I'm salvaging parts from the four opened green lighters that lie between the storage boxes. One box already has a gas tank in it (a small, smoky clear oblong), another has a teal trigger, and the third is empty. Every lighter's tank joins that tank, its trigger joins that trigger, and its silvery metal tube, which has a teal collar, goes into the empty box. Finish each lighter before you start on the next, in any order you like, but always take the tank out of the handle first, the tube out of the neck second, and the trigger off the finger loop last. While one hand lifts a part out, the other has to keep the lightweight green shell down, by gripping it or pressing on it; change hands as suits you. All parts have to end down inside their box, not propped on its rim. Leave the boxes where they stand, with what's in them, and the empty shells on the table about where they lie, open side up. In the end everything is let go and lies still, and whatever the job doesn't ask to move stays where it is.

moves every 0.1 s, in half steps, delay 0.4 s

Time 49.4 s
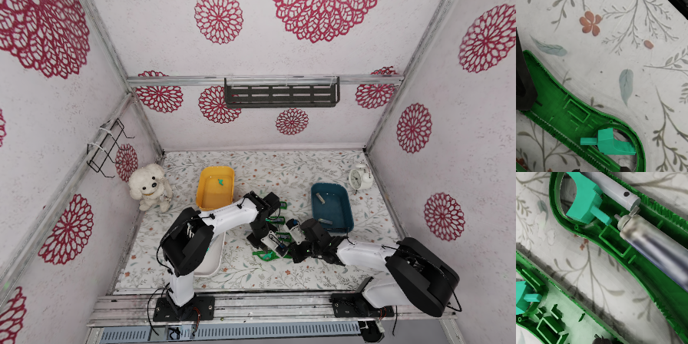C551 R525720325440577522573543553000 L508713323525592470426498433022

R503506499
R503506499
R503506499
R503506499
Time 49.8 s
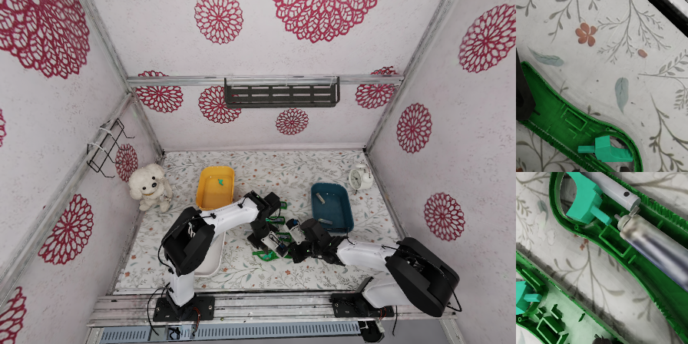C551 R525720325440577522573543553000 L508712321524591467425496434022

R503506499 L504514498
R503506502 L507524492
R502506501 L507528492502500501500
R503506499 L506532490
R503506499 L505530491
R502506501 L503526495
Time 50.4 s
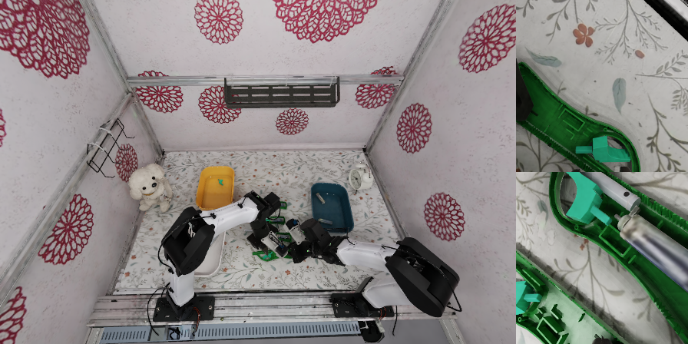C551 R525720325440577522573543553000 L508713321525591467425496434022

R504506500 L502520497
R503506499 L501514498
R503506499 L499512497
R503506499 L498512496
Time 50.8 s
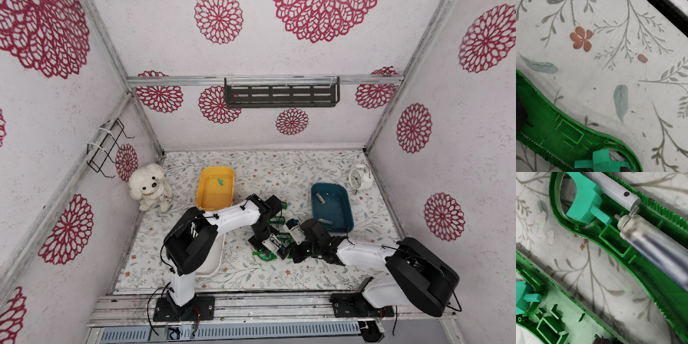C551 R525720325440577522573543553000 L509716320524591467424496435022

R503506502 L498512496
R503506499 L498510496
R503506499 L500512500
R503506499 L500516500
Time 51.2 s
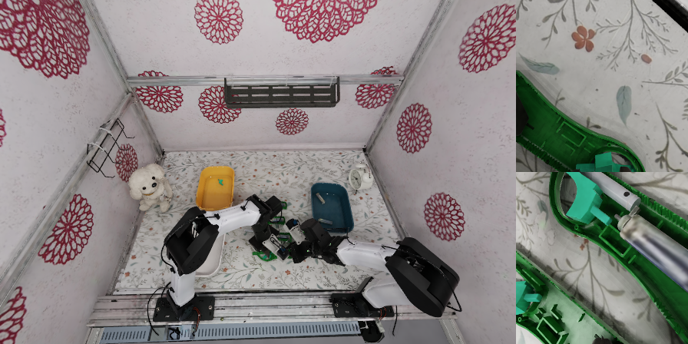C551 R525720325440577522573543553000 L509716320525591467424497435022

R504506500 L499518502
R503506499 L497518501
R503506499 L499514502
R503506499 L499510502
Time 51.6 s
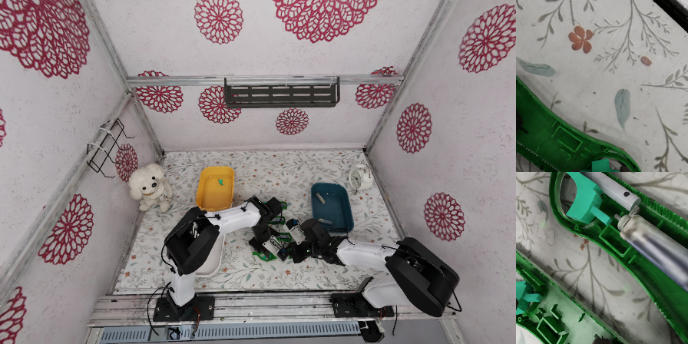C551 R525720325440577522573543553000 L509718319524591467425496434022

R503506499 L499508502
R503506499 L499508502
R503506499 L498508503
R503506502 L498508503
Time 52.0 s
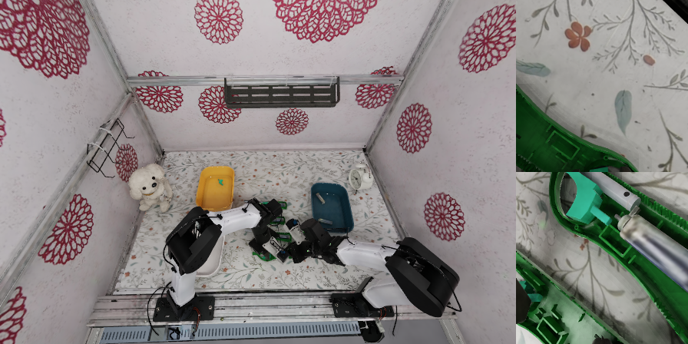C551 R525720325440577522573543553000 L509720319524591467425496434022

R503506502 L498508503
R503506499 L498506503
R503506499 L498506503
R503506499 L496506502
R502506501 L496506502
R503506499 L496506502
R503506499 L495504504
R503506499 L494502503
R503506499 L494500503
R503506499 L495500501
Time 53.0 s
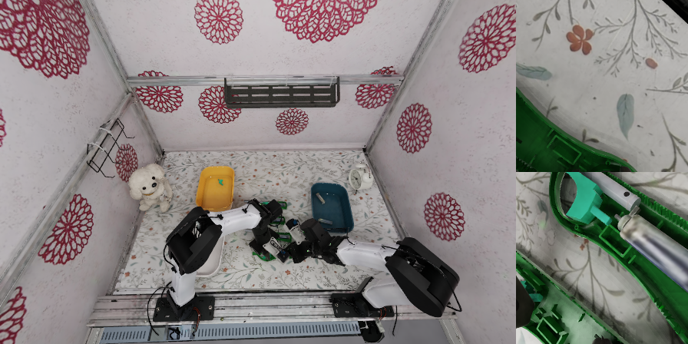C551 R525720325440577522573543553000 L510720319525591467425497434022

R504506500 L495500501
R503506502 L495500501
R504506500 L495500501
R503506499 L495500501
R503506499 L496500502
R503506499 L495500501
R503506499 L497500501
R503506499 L497500501
R503506499
R503506499 L497500501502500501477
R503506499 L497500501502500501477
R504506500 L497500501500500500490
R504506500 L497500501500500500490
R503506499 L498500499500500500490
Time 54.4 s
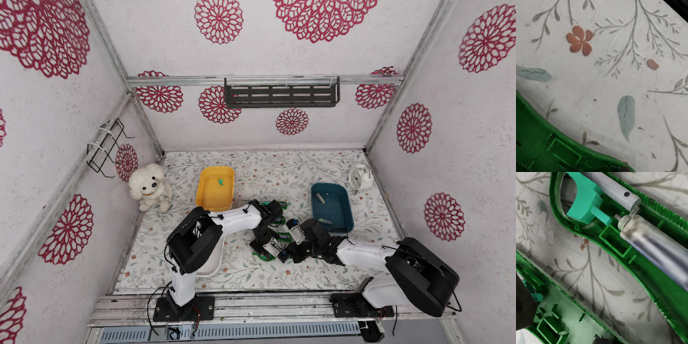C551 R525720325439576522573543553000 L510721319525591467425497434011

R503506499 L498494499
R503506499 L498490499
R503506499 L498478499
R503506499 L498466499
R503506499 L498440499
R505506499 L502418497
R505506499 L504422493
R505506499 L511434490496500491490
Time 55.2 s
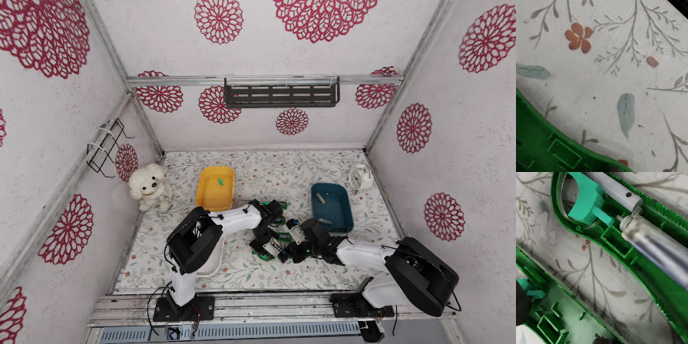C551 R524720325439576521573544553000 L509721319524592468424497435011

R505506499 L516452489496500486490
R505504499 L521460492496500484490
R505504499 L526462495497500482490
R505504499 L529460494498500480490
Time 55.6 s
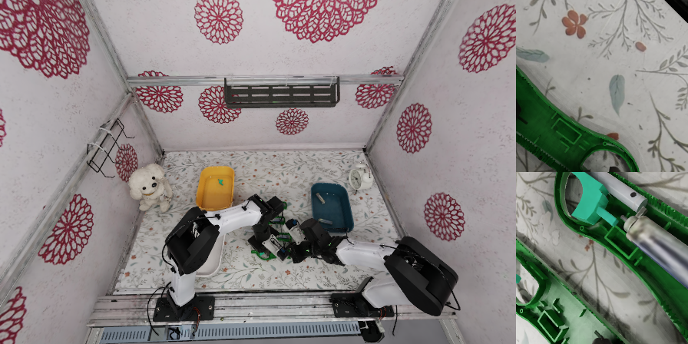C551 R524720324438576521572544553000 L506715320518593469425493435011

R505504499 L530464497497500482490
R505506499 L526470495496500484490
R505506499 L518484492495500488490
R505506499 L511496490494500494490
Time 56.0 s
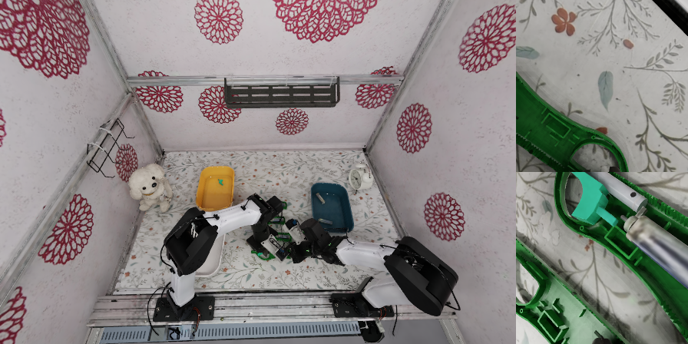C551 R524720324438576521572544553000 L506714320517594469425492435011

R505504499 L504500493
R505504499 L502502497
R505504499 L501504498
R505506499 L500504500
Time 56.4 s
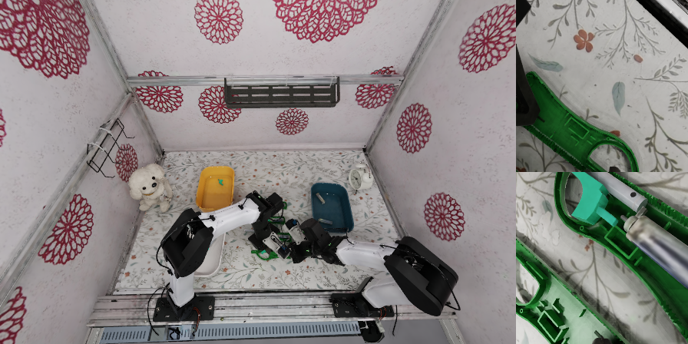C551 R524720324438576521572544553000 L509710320523592468425497434011

R505504499 L500504500
R505504499 L500504500
R505504499 L498504499
R505504499 L499504502
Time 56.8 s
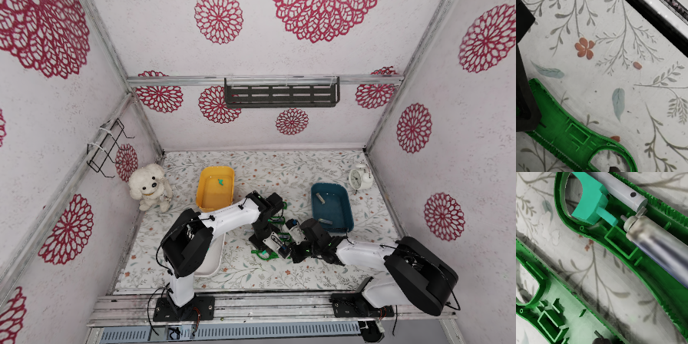C551 R524720324438576521572544553000 L509710319524591467425497434011

R505504499 L499504502
R505504499 L500504500
R505506499 L500504500
R497494505 L482498522500496500490
R488484512 L467490545500490500490
R484476516 L451484564500482500490
R476468521 L446476573500478500490
R478468522 L447474571500478500490
R478468522507502504500 L447472566500478500490
R478468522509502508500 L464482542499486502490
R477468524511502509500 L462484541499484502490
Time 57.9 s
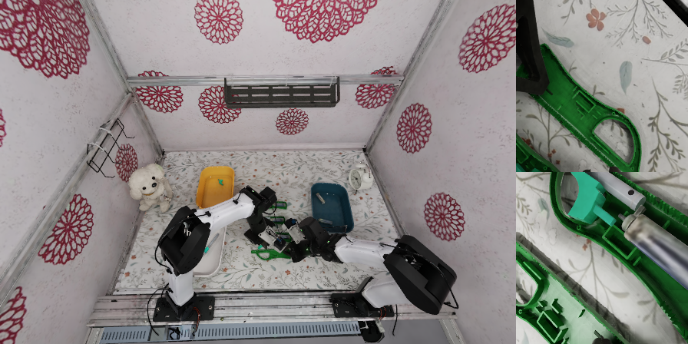C551 R524720324442579518574544551000 L503709328528591470432496427011

R477468524512502512500 L458484547498480503490
R477468524512502512500 L465486540498484503490
R477468524512502512500 L456486551498478503490
R479470520511500509500 L454488552495476504490
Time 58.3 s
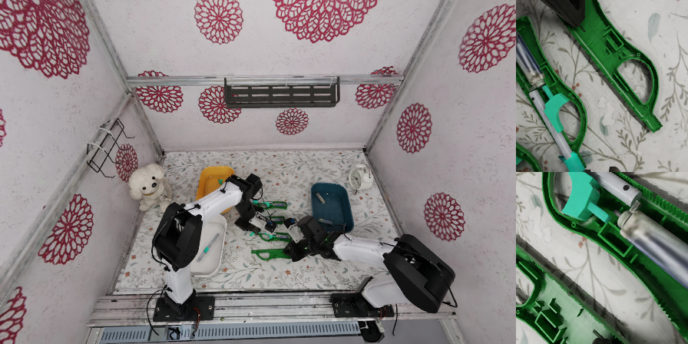C551 R524720324443581516575543550000 L497705338532591474441498419011

R479470520511500509500 L460492544495478504490
R480472518510500511500 L455490553496474502490
R482474515508498510500 L453488553495470504490
R484478511508498510500 L457490549495474504490
